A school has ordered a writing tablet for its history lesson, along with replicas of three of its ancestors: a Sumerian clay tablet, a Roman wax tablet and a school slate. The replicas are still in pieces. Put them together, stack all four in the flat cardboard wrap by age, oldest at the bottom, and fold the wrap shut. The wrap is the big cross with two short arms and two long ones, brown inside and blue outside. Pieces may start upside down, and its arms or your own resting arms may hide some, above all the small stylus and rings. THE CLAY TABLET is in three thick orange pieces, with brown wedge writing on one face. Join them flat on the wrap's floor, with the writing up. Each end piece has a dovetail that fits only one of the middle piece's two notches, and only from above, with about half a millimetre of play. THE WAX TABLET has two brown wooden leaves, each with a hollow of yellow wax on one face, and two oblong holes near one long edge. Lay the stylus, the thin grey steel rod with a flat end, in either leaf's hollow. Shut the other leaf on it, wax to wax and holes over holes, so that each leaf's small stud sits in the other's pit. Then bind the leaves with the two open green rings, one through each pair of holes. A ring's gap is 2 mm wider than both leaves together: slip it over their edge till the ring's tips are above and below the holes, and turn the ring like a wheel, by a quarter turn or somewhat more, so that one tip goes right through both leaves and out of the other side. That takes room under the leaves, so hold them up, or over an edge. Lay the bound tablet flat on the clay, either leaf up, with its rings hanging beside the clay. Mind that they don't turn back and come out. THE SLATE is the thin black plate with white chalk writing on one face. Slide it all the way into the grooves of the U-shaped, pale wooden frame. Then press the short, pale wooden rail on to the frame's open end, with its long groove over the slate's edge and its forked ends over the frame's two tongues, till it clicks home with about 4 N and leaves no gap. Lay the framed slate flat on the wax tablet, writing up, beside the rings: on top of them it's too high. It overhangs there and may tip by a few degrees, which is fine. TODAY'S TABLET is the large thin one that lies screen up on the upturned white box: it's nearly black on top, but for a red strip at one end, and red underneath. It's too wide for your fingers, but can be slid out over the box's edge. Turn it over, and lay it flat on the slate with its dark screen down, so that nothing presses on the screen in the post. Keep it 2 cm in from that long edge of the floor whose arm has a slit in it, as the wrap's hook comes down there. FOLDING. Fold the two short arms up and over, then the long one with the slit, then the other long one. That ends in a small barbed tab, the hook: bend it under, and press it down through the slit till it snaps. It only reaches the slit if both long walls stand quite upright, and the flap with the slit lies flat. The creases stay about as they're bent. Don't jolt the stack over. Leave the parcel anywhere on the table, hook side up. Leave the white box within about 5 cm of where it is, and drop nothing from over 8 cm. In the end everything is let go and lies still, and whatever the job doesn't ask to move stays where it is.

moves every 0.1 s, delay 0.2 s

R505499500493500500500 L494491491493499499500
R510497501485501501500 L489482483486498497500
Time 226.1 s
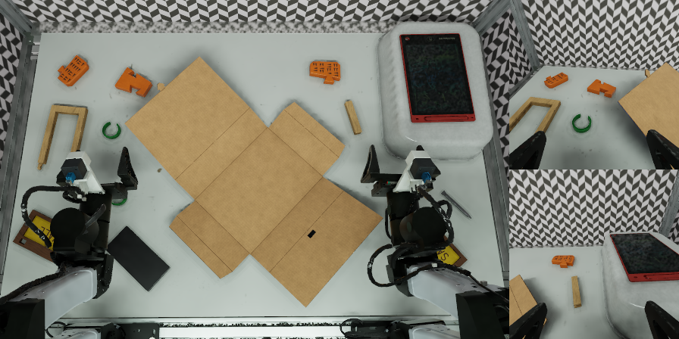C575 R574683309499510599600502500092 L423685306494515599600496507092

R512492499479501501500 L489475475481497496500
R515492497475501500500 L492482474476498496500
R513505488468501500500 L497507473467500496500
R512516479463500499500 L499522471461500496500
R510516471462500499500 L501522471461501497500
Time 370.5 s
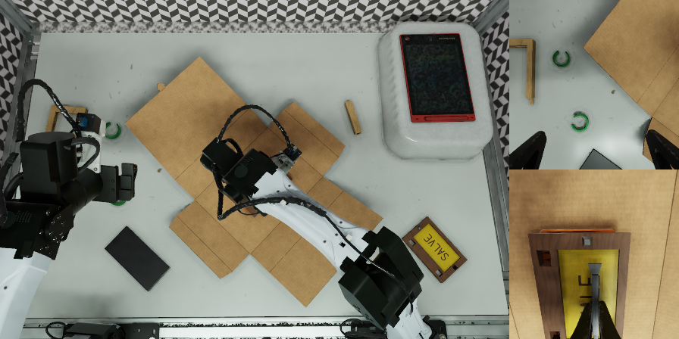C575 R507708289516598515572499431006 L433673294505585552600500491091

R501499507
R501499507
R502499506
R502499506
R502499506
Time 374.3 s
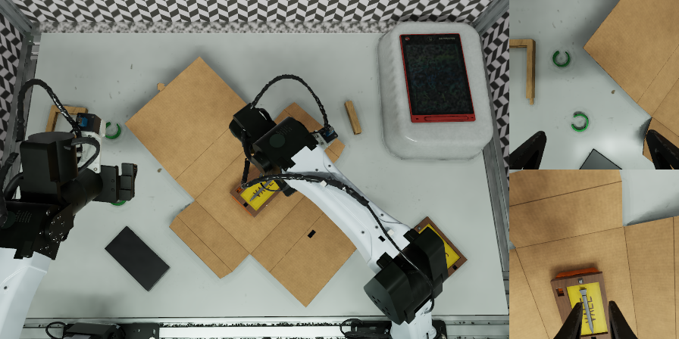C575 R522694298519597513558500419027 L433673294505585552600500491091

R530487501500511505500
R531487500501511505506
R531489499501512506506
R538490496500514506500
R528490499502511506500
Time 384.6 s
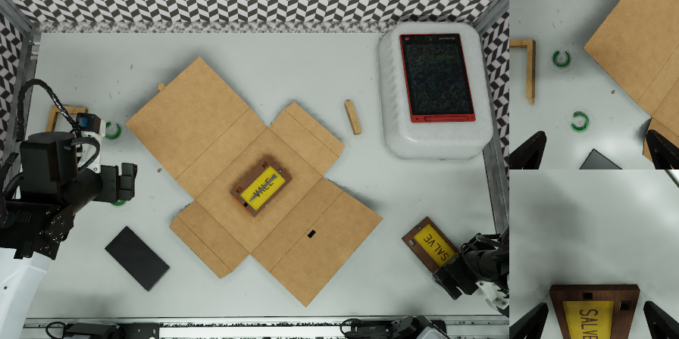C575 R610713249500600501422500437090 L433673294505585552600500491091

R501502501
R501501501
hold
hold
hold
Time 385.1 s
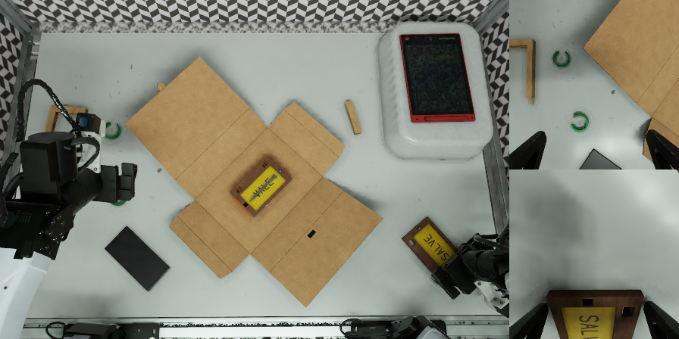C575 R610714249500600501422500437090 L433673294505585552600500491091

hold
R500501500500499500475
R500501500500499500475
R500501500500499500486
R499501500500499500486
R499500499500499500486
R499500499
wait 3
R499490499
R500479499
R497464503502498500490
R496453508505497499490
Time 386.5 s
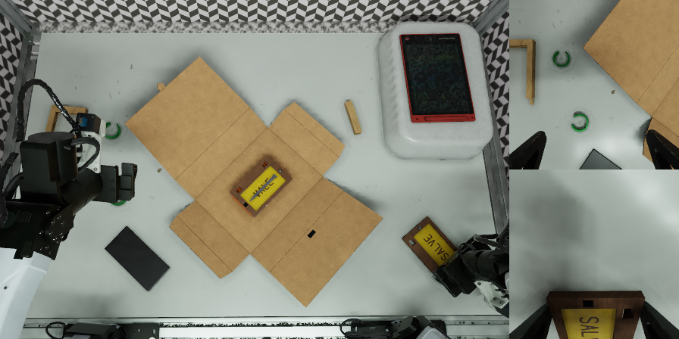C575 R609713249499600500422500437080 L433673294505585552600500491091

R494453509506496499490
R484459513510492501490
R477464517513489502490
R472466522518486502490
R472465526521485501490
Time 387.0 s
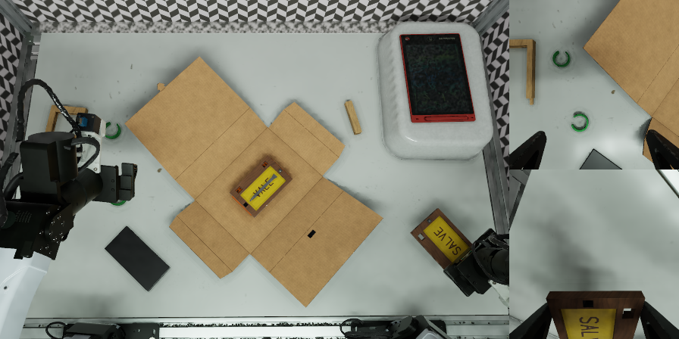C575 R607698253502599511426509433080 L433673294505585552600500491091

R472464528522484500490
R471462529523484500490
R470460528523484501490
R470458528524485501490
R479466522519489501490
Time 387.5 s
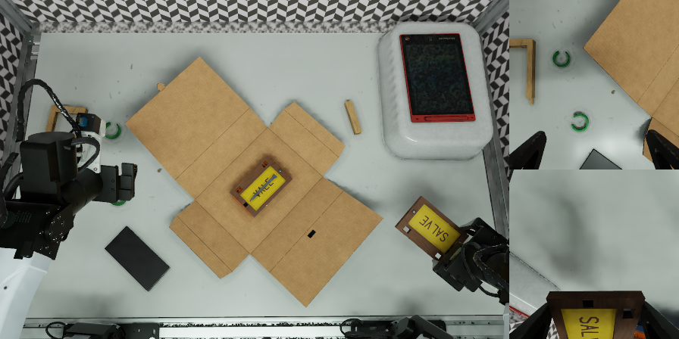C575 R596688261498594534440526425080 L433673294505585552600500491091

R478466521519489501490
R477462522520488501490
R480465521518489500490
R478460522520489501490
R476457522522489502490
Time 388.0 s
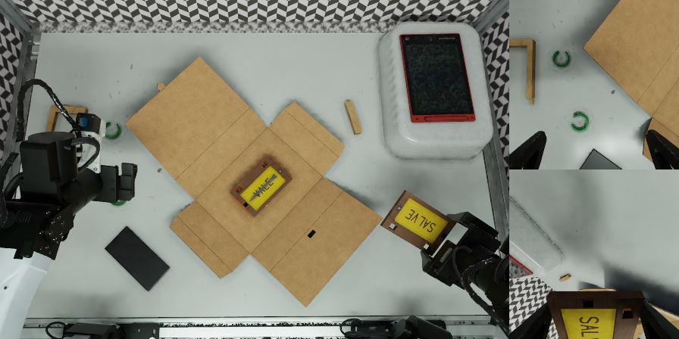C575 R587679265490586549450539422080 L433673294505585552600500491091

R478461520520490502490
R476456520522490502490
R474453521522489503490
R477456520521490503490
R475453521522490503490
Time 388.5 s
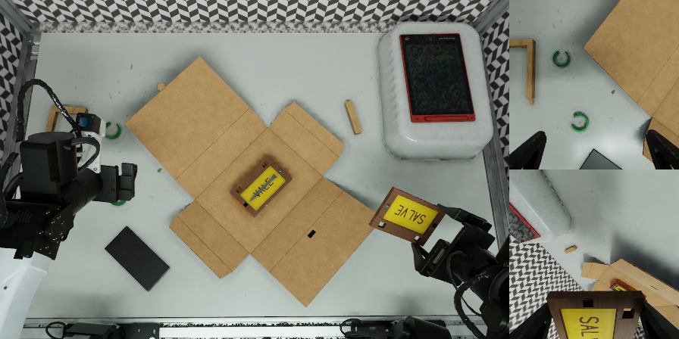C575 R578670268481576561459551424080 L433673294505585552600500491091

R473451522523489504490
R474452520521490504490
R474449522523489505490 L512495499502500493500
R471447523524488506490 L524490498503501487500
R473450521522489505490 L527488498504501485500
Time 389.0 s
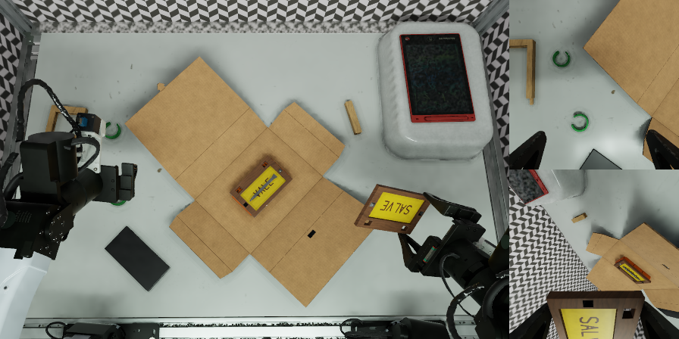C575 R569661272469565569466561428080 L434673294505585552600499491091

R470447522523489506490 L531485496504501482500
R469445523524488506490 L533484495504500479500
R472449522523489506490 L530487494503500481500
R470449523524488507490 L532487492502501479500
R466447524525487507490 L534487490500502478500
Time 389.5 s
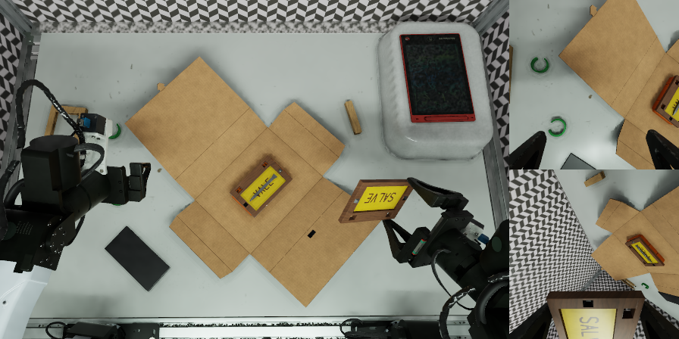C575 R558652277455552573472570434080 L444667293521579557598482489091

R468452521523488507490 L530490491499502480500
R466454520524488507490 L533487488499503479500
R463454520525487508490 L535484486498504477500
R468461516522488507490 L530487487498504481500
R466461515523488507490 L531484484498504479500
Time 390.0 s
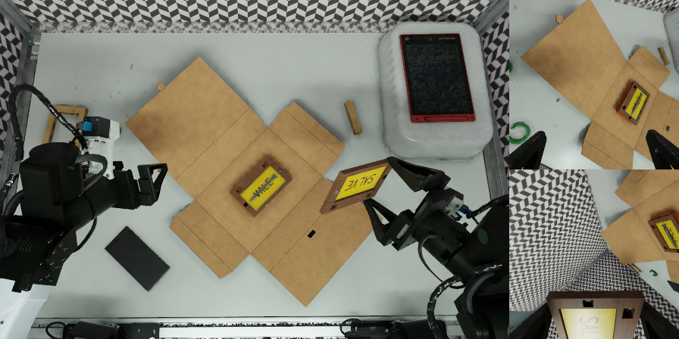C575 R546644284442536573476578442080 L455661290540571558591461487091

R463461514526487507490 L533482481497505477500
R468463509523488507490 L527487484497505481500
R467464507524488507490 L528483482496506480500
R465462505527487508490 L530482479495507479500
R469464502524488507490 L526486481495507482500
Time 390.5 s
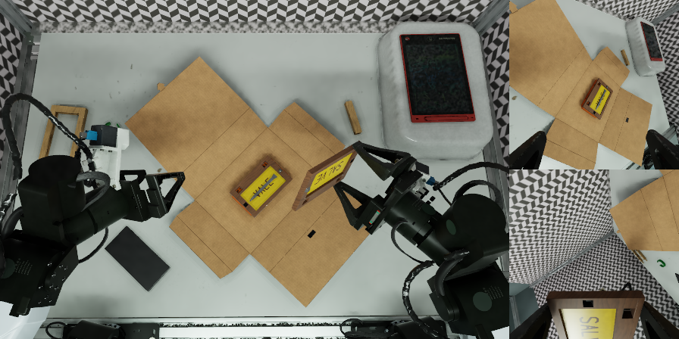C575 R535641288431523569480585451080 L464654285557561555579441483091

R469467499525488507490 L526483477494508481500
R469465495528488507490 L526481475493509480500
R472468493526489506490 L523485478494508484500
R472470490527488506490 L523483474493510483500
R473469487529488507490 L523481471492511482500
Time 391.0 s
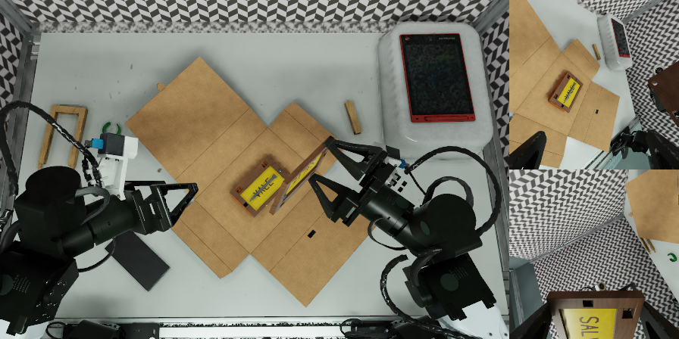C575 R522640289421509560482591463080 L474646277573550547563425481091

R477470487526489507490 L520485474493510484500
R477473482527489507490 L520483470492511484500
R478471477530489508490 L520481467491513483500
R481472478527490507490 L517485472492511486500
R484474476527491507490 L516486471491512487500
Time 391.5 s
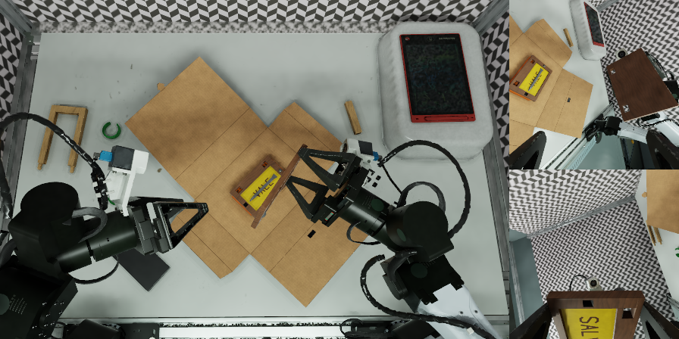C575 R513640285414495551481596478080 L481639268585538536547414481091

R488472476527492508490 L516488473491511488500
R488475474526492508490 L516489473491512489500
R490477478522493507490 L513491477493510491500
R493476478522494507490 L512495486495507493500
R495476479521495507490 L511500492497505495500
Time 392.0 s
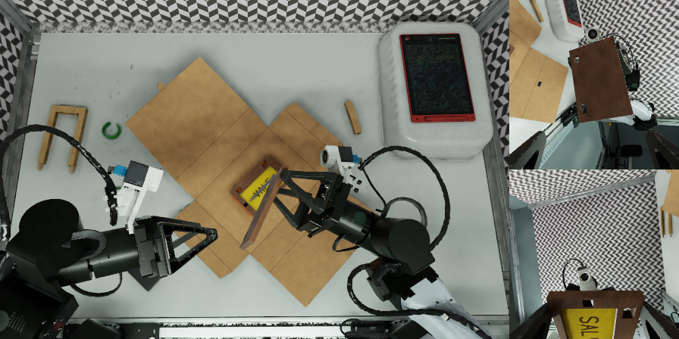C575 R508641278410484540479598492080 L486633259593529522533407483091

R496479479519495506490 L511503496498503497500
R497480481517495506490 L509503498498502498500
R497480482516495506490 L509503500
R497482482516496505490 L508505503
R497484482515496505490 L508507504
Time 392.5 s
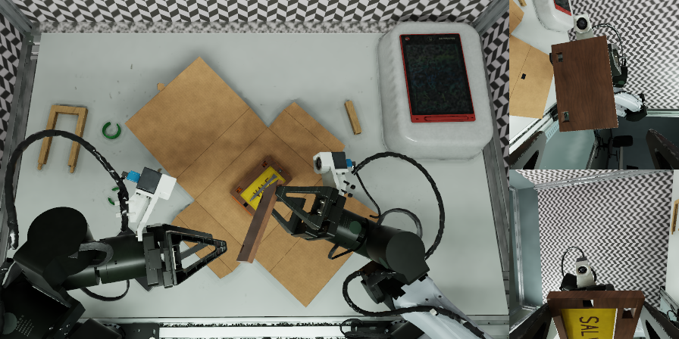C575 R506640274409477534476597502080 L490632256595525518528405484091

R498484483514496505490 L507507505
R499483487512497505490 L504507504
R499483489511498504490 L503507504
R500483490510498504490 L502507504
R500484491509498504490 L502507503
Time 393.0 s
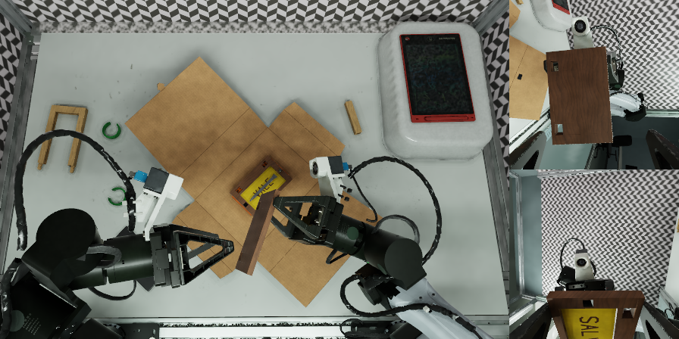C575 R505640271408474530475596508080 L492632256595525518528405484091

R500485492508498504490 L502506502
R500485492508498504490 L502507502
R500486493508498503490 L501507502
R500486493508498503490 L501507502
R500486493508498503490 L501507502
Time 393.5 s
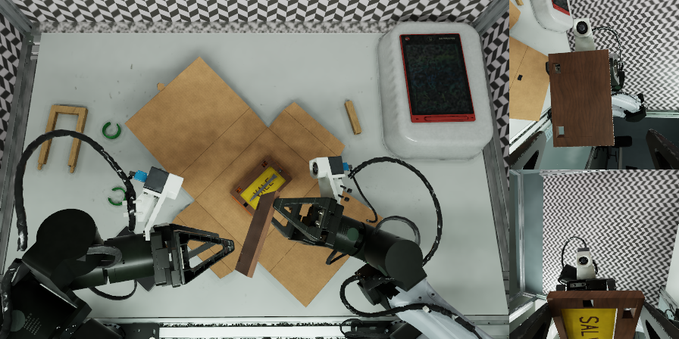C575 R505640271408473529474596509080 L492632256595525518528405484091

R500486493507499503490 L501506502
R501486493507499504490 L501506502
R501486494507499504490 L501506502
R501486494507499504490 L501506502
R500486494507499504490 L501506502
R500486494507499503490 L501506502
R500486494507499503490 L501503502
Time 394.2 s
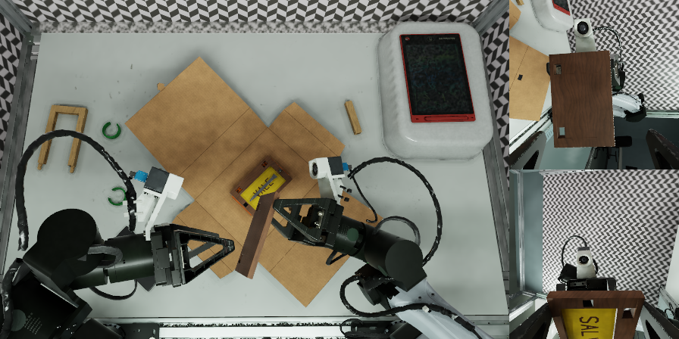C575 R505640271408473529474596509080 L492633256595525518528405485091

R501486494507499503490 L501501502
R501486494507499503490
R500486494507499503490
R501486494507499503490
R501486494507499503490
R500486494507499503490
R500486494507499503490
R500486494507499503490
R501486494507499503490
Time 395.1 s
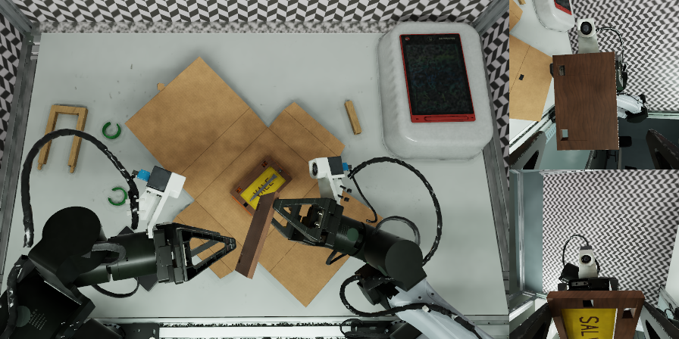C575 R505640271408473529474596509080 L492634257595525518528405485091

R501486494507499503490
R500486494507499503490
R501486494506499504490
R501486494506499504490
R501486494506499503490
R500488494505499503490
R500488495505499503490
R500488495505499503490
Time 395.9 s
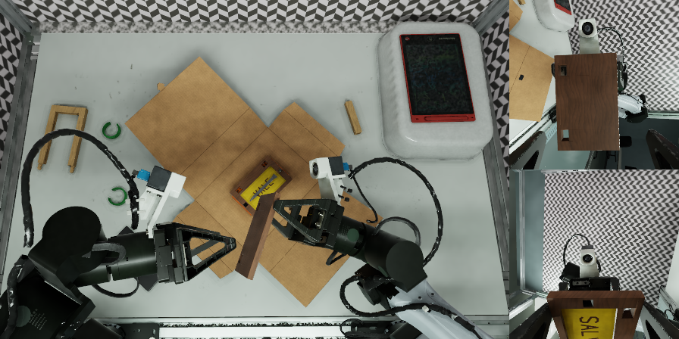C575 R505639270408472528474596511080 L492634257595525518528405485091

R501488495505499503490
R501488495505499503490
R501488495505499503490
R501488495505499503490 L505502500
R501488495505499503490 L510503501
R501489496505499503490 L513505502500500499500
R500491496504499502490 L509505503
R500494497503499501490 L507504504
R499496499 L507502504
R499496499 L508503504
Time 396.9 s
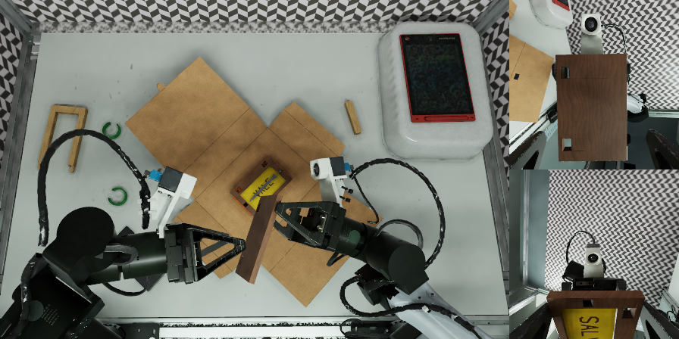C575 R505637269409469527472595514080 L496635257596525516527405485091

R499496499 L509505505500497500500
R499496500 L509505505
R500496500 L506504504
R499496500 L502503504
R499496500 L500502503
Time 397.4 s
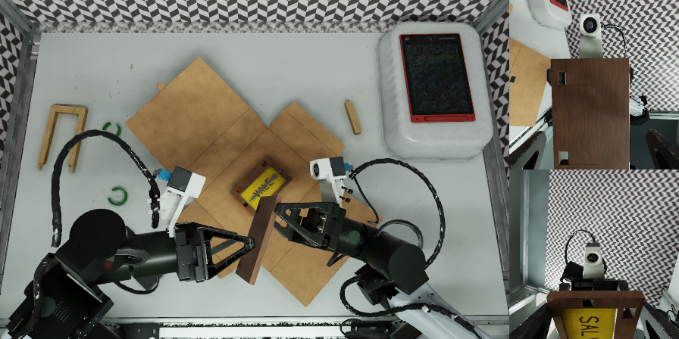C575 R505637269409469527472595514080 L499635257596524517527405485091

R500496500 L500502502
R500496500 L500502502
R500496500 L500502501
R500496500 L500502501
R500496500 L500502501
R500496500 L500502501
R500496500 L500502501
R500496500 L500502501
R500497500
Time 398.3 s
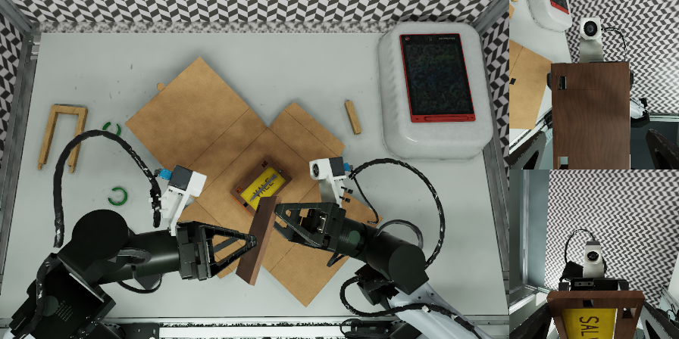C575 R505637269409469526472595514080 L499636258595524518527405486091

R500498500
hold
hold
L503501500
L506502501
L508502502500501501500
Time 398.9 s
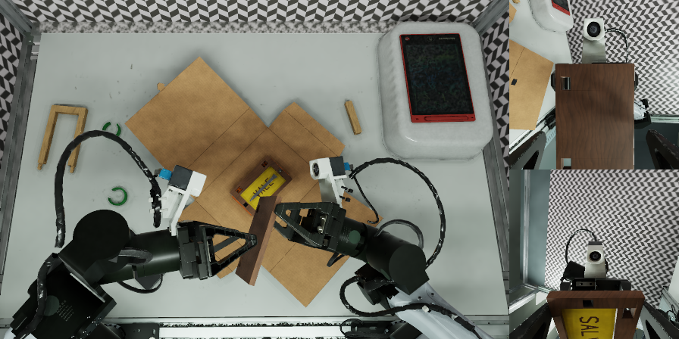C575 R505637269409469526472595515080 L499636258595524519527405486091

L509503503
L509502504
L507498503
L504495503
L502494502
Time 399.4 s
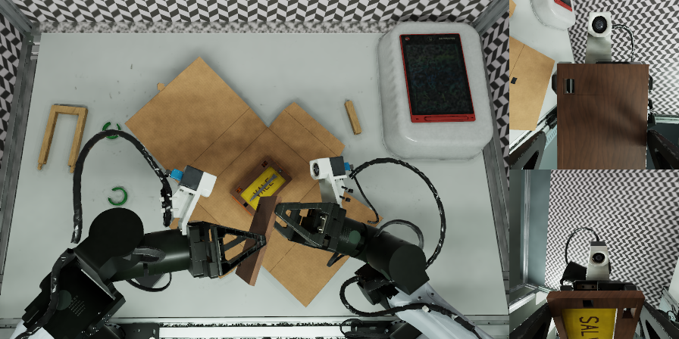C575 R505636269409469526472595515080 L502638258595526517529405486091

L501494502
L501495502
L501495502
L501495501
L501495501
L501495501
L501495501
L501495501
L501495501
L501495501
L500495501
L500495501
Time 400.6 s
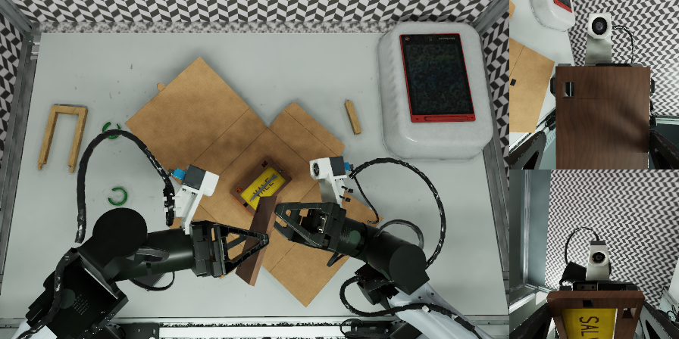C575 R505636269409469526472595515080 L503638259595526518529405486091

L500495501
L500496501
L500496500
L500497500
L500497500
L500497500
L500497500
L500497500
L500497500
L500497500
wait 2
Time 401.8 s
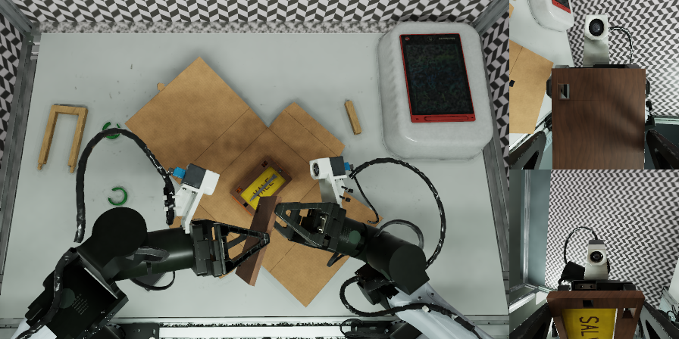C575 R505636269409469526472595515080 L503637259595525518528405486091

hold
hold
L499500500500500500474
L499500500500500500474
L499500500500500500485
L499500500500500500486
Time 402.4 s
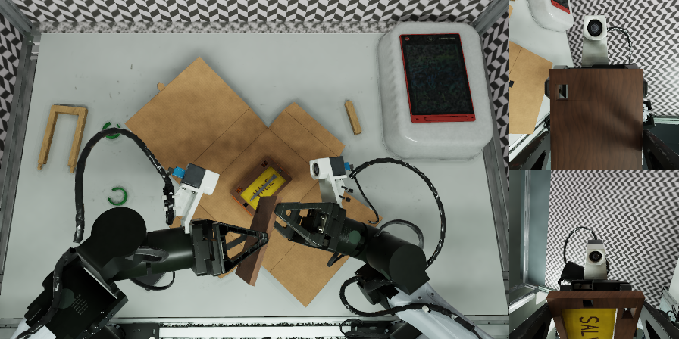C575 R505636269409469526472595515080 L503637259595525518528405485080

L500500500500500500486
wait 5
R500500500500500500514
R500500500500500500513
R500500500500500500510
hold
hold
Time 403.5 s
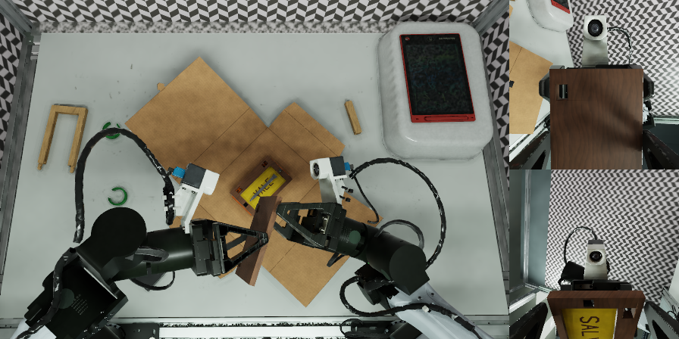C575 R505636269409468526471595515091 L503637259595525518528405485080

hold
R509503498
R517506497
R521509495
R517512495
R514512494
R512512493497498499500
R512514495497499498500
